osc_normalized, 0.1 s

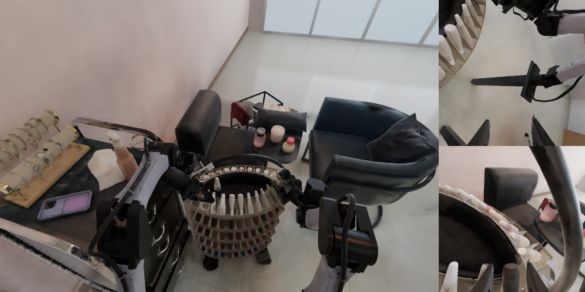R 454 -245 366, 86 44 -27, 50 -84 23, 32. L 319 30 480, -28 -78 -56, -58 -33 75, 42. Camera -58 2 1111, 70 -2 -71, -5 -100 -2

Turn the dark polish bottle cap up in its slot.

[-0.004, 0.000, 0.001, -0.004, -0.002, -0.005, 0.32, 0.003, 0.000, -0.002, 0.003, 0.003, 0.004, 0.09]
